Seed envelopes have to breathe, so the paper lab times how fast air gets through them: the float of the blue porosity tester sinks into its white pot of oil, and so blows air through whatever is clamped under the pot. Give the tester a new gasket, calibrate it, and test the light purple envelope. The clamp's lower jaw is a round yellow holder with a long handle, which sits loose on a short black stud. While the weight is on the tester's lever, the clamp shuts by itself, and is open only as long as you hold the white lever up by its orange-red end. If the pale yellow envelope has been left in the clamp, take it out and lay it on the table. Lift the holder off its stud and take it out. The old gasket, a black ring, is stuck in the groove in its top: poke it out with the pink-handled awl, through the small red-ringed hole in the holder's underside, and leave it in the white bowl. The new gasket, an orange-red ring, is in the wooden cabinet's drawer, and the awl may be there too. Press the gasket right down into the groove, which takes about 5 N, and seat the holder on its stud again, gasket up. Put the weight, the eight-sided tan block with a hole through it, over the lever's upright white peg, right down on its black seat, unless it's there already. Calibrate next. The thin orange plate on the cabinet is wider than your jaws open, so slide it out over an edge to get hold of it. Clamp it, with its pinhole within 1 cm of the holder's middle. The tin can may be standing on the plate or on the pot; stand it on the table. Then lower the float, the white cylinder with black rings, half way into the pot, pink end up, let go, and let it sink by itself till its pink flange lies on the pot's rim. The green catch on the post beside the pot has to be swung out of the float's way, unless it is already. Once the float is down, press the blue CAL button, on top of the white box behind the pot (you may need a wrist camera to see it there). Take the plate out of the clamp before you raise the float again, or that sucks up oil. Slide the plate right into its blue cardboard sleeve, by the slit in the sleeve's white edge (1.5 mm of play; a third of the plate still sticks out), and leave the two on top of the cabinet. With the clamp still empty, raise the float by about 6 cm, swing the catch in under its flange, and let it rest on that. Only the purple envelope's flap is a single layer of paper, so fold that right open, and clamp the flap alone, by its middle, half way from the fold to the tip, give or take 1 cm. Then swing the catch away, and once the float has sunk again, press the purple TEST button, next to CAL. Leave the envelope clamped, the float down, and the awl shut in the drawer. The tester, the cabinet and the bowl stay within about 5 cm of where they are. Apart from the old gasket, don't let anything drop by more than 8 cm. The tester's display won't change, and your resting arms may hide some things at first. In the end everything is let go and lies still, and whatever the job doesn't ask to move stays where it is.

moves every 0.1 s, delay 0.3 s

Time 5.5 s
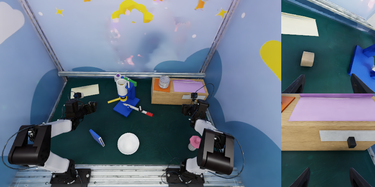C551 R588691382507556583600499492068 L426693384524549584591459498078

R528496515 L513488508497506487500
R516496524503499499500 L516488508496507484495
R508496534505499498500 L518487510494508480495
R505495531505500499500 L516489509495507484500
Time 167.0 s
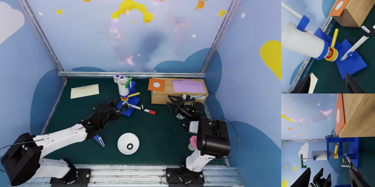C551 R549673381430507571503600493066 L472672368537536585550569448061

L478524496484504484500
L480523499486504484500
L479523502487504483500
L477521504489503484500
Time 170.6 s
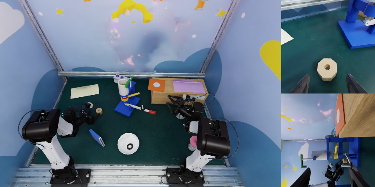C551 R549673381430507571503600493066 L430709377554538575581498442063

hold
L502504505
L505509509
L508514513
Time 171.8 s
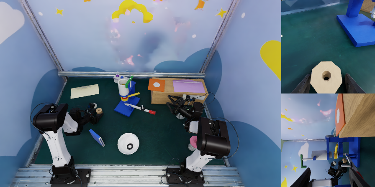C551 R549673381430507571503600493066 L434717382557539573579498439059

L501498506501498500489
L500498506501498500489
L500498505501499500489
L499486501
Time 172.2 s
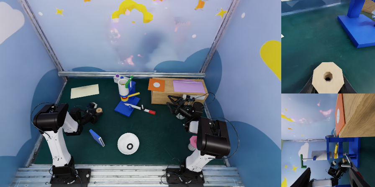C551 R549673381430507571503600493066 L434717383556539573580499440040

L499474498
L500463495
L501454494
L504449492504501500490
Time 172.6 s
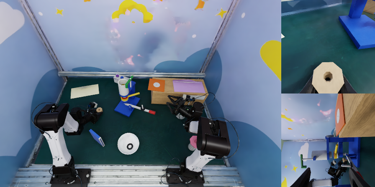C551 R549673381430507571503600493066 L434717384555539574581499441040

L507452489
L516454483501499499490
L523455479499498498490
L531457475499496498490
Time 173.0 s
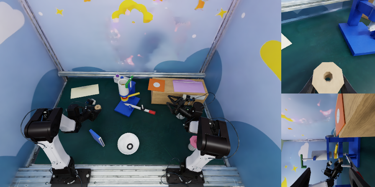C551 R549673381430507571503600493066 L433706383553540575582499442040

L534460475499493498490
L533465475498491498490
L529469478497489498490
L525471482498488498490
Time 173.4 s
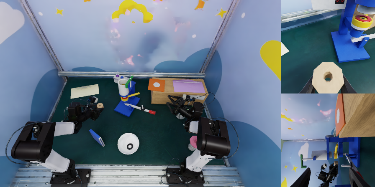C551 R549673381430507571503600493066 L441695377553540575582498443040

L523470487499487498490
L515471495502488498490
L518464501504487496490
L523459504506487495490
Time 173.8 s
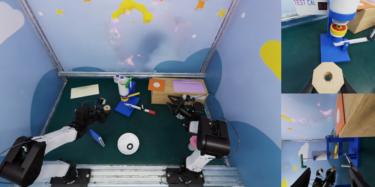C551 R549673381430507571503600493066 L456687367550545574584495446040

L525456506507488494490
L531457508508489493490
L531463512507487493490
L534468512505486494490
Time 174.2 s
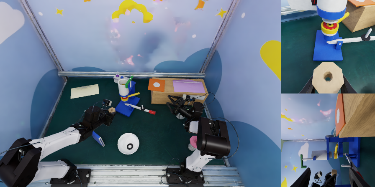C551 R549673381430507571503600493066 L465685363544550575588494453040

L537470514505486493490
L536469517506485492490
L536469520506485492490
L521472516506488493490
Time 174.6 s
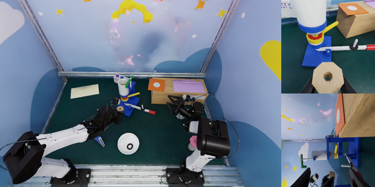C551 R549673381430507571503600493066 L478681362540549578590493458040

L522472516506488492490
L525473516506488492490
L536473519506487492490
L527474514506490493490
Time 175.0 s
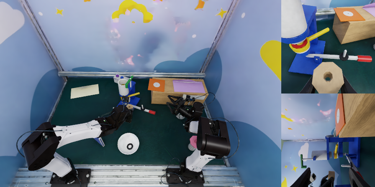C551 R549673381430507571503600493066 L491680365534548581593491465040

L522478518505490493490
L516481523505490494490
L517483525505491495490
L511487525505493495490
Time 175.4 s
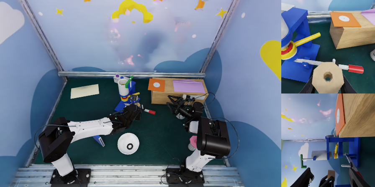C551 R549673381430507571503600493066 L502679368531547583595489471040

L504487523505494496490
L501485522506495496490
L501482522507495495490
L500480521507496495490
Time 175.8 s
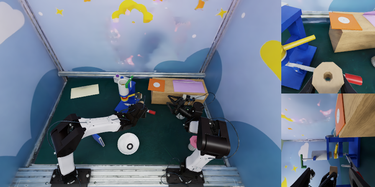C551 R549673381430507571503600493066 L508681373527547584596487476040

L502477520507496494490
L502478518507497494490
L502480516507497494490
L502482516507498495490
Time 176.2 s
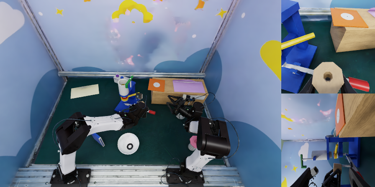C551 R549673381430507571503600493066 L509685376525548584597489477040

L501483515506498495490
L501483513506498496490
L500481511506498496490
L500480510505498497490
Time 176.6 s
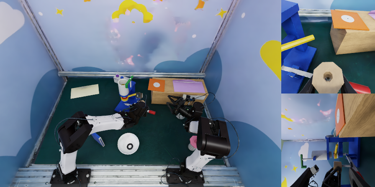C551 R549673381430507571503600493066 L510686378525547585597487478040

L500480509505498497490
L499480510505498497490
L499481509505498497490
L499483507505499497490
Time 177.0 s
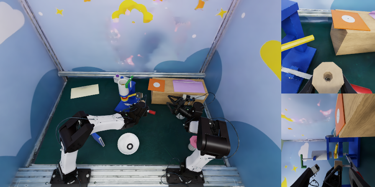C551 R549673381430507571503600493066 L510687379525546585597486479040

L500486504504499498490
L501489502503499498490
L500491501
L501493500
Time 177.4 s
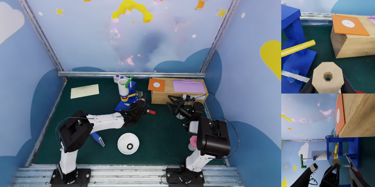C551 R549673381430507571503600493066 L510684380525544586597486479040

L501495499
L500496499
L500496499
L500496499
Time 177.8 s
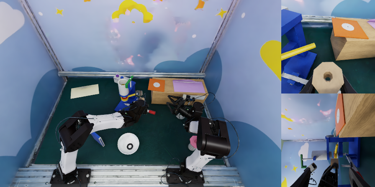C551 R549673381430507571503600493066 L510683381525542587597485480040

L500496499
L500496499
L500497499
L500497499
L500497500
L499498500
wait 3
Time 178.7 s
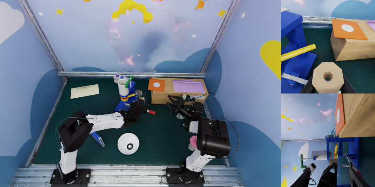C551 R549673381430507571503600493066 L510682381525542588597485480040

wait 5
L500502499
L501505497498500499490
L501507496497500498490
L501509495497500498490
L500511494496499498490
L500514492495499498490
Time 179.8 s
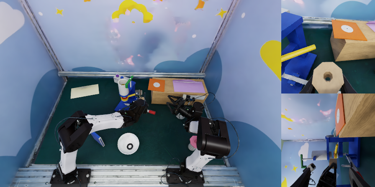C551 R549673381430507571503600493066 L510681381525541588597484480040

L500515491495500498490
L500515491495500499490
L500515492496501501490
L500514493496501501490
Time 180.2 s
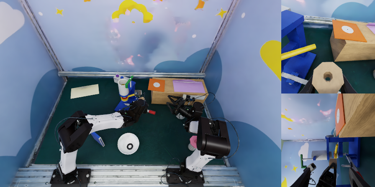C551 R549673381430507571503600493066 L510681381525541588596480482040

L499514493496501502490
L499514493496501502490
L499514493496501502490
L499512494497501502490
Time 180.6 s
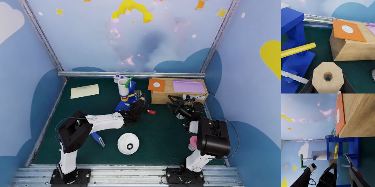C551 R549673381430507571503600493066 L510682381525542587596478483040

L499509496498501502490
L500505498
hold
hold
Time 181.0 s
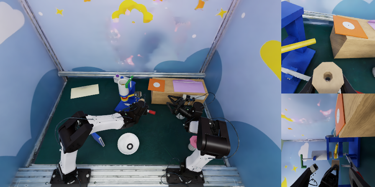C551 R549673381430507571503600493066 L510684379525544586596479483040

hold
L501503500
L502505500
L502508499499500500490
L502510500
L502513500
L502515500
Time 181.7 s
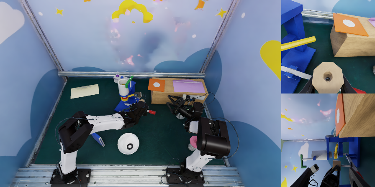C551 R549673381430507571503600493066 L510685379525545586596479482040

L503516500
L504517501
L504519501
L504521501
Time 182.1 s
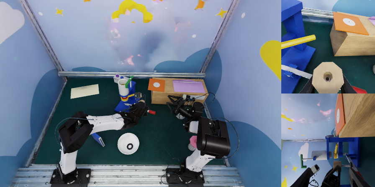C551 R549673381430507571503600493066 L510686378526545585596479482040

L503521501
L503520501
L502519500
L502519500
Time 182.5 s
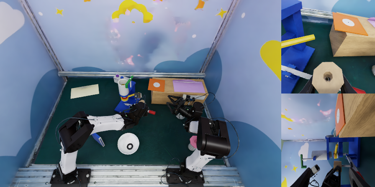C551 R549673381430507571503600493066 L511686378526544586596478482040

L502519500
L502519500
L502516499
L501509499
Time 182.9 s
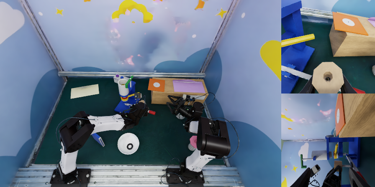C551 R549673381430507571503600493066 L511687379526544586596478482040

hold
L501497500
L500497500
L500497500
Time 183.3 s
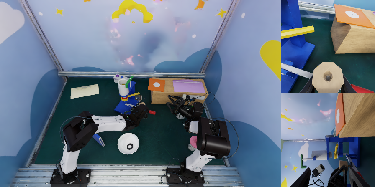C551 R549673381430507571503600493066 L511692378525546585596480483040

L501497500
L500497500
L500497500
L500497500
L500497500
L501497500
L500500501502501502490
L501502502504501505490
L498506502505500507490
L496510503506499509490
L499510504507498511490
L501509505507498512490
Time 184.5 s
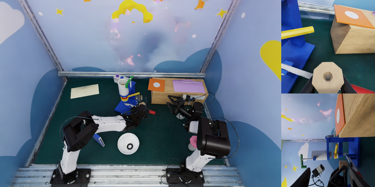C551 R549673381430507571503600493066 L511692378525545586596481482040

L504506506507498512490
L507500507508498511490
L507501506508499511490
L507502506508499512490
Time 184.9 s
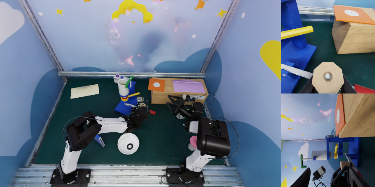C551 R549673381430507571503600493066 L511694378521542588598489482040

L507502506508500511490
L507502506507500511490
L506503506507500510490
L506503506506500509490
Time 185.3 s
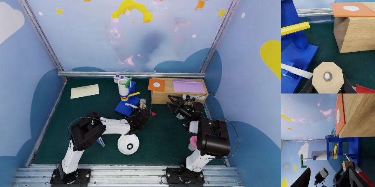C551 R549673381430507571503600493066 L512697378516539590598500482040

L506505505505500508490
L506507504503500507490
L505505504502500505490
L505506503501501503490
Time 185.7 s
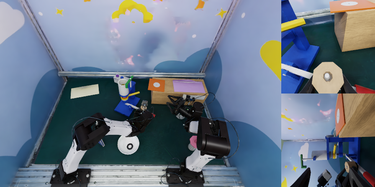C551 R549673381430507571503600493066 L513699378513537592598508482040

L504507502500502502490
L504510501499502501490
L503512499498502501490
L503514498497503501490
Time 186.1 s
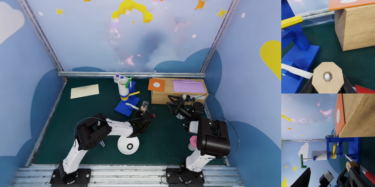C551 R549673381430507571503600493066 L513701378511536593598513483040

L503514498497503501490
L503514498497503501490
L502514499497502501490
L502513499497502501490
L502513499497502501490
L502513499498502502490
L502512499498502502490
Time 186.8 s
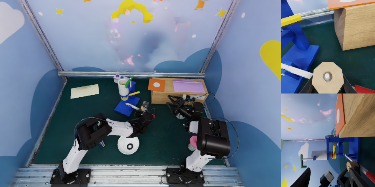C551 R549673381430507571503600493066 L513701378512536593598513483040

L501510499498502502490
L501506499
L500503500
L500503500
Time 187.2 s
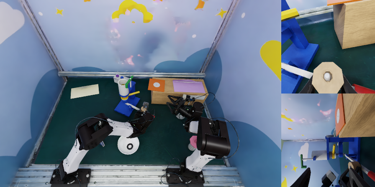C551 R549673381430507571503600493066 L513703377512537592598513482040

L500502500
L500502499
hold
hold
hold
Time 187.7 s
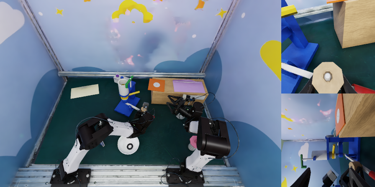C551 R549673381430507571503600493066 L513704377512537592597513482040

hold
R502505490501497492500 L500501499500500500521
R503510481503495484500 L500501500500500500521
R503508479504495482500 L499486499501501505515
R503506480505496484500 L495472498502502511500
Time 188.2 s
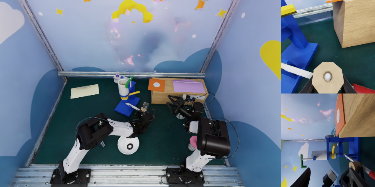C551 R548673381430507571503600493066 L513704377513537592597513481043

R501509483503496486500 L493459497503503515500
R502508485503497486500 L495444500506505518500
R504503485505498485500 L495438504509506520500
R504500488505498488500 L495452505508504518500
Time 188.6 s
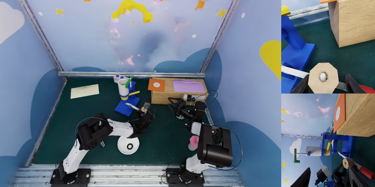C551 R549673376429514569519598499066 L515703376516538591596516477060

R507497492506500485500 L494464510510506519495
R510495495507501483500 L495471516511507521495
R510493492509501480500 L495475517512509523494
R510493489510501478500 L495475516513509524500
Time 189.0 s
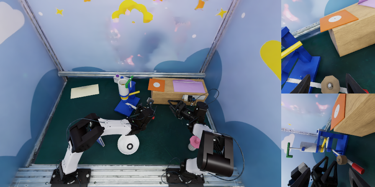C551 R550674372430521569531595503066 L516688377519533592591530471059

R508499484508500477500 L494476514513509525495
R509502483507499476500 L494478512513509525500
R510502482507499475500 L493479512513508526495
R510501481508499474500 L492479512513508526500
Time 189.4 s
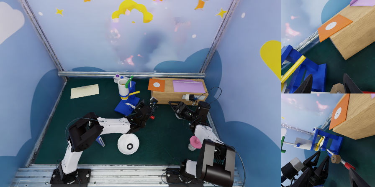C551 R552672370434526571545589510066 L516684380522529593580549465053

R510499481509499473500 L493476513513508525495
R511497482510500473500 L494474513513508524500
R507507482509499473505 L495470513514508523494
R503518481507498473505 L496465514515508522500
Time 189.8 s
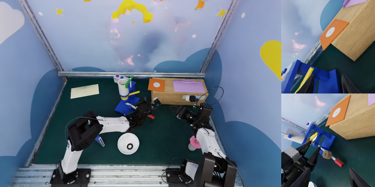C551 R554672364441535573566572519066 L517680383527524593559573464046

R502524484505498473505 L498470515516508522500
R501528485504498474500 L499476517516508522500
R503522489506499473500 L502487519515508522500
R505518492509500473500 L504500520514508524500
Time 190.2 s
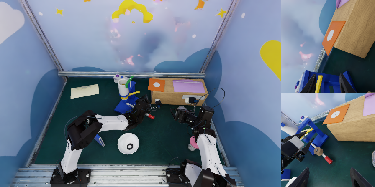C551 R556670360449540577581553526070 L516678386531522592538586467040

R506514495510501473505 L504513521511508524495
R507512498511501473505 L503524521508507525495
R503510497510500479505 L502526523505504520500
R500510496507499484500 L502521523503502514500
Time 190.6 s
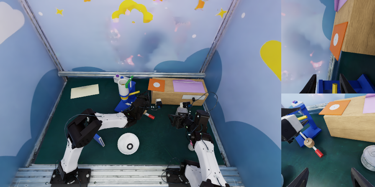C551 R555677356458547578591529531072 L517674390537516592516596477040

R497509495505499489500 L501517522501500510500
R498506497503499493500 L499513517500499507500
R500504499502501496500 L498510517499498504500
R502502500 L498510517499497502500
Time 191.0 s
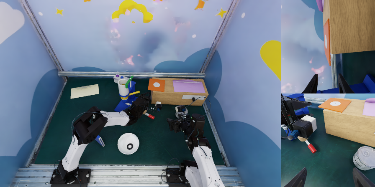C551 R554681354467548581594506534079 L519682396540519590494598482035

R501502500 L497511517498497502500
L496512516498496502500
R500501500500500500500 L496512515498496502500
L496511516498496501500
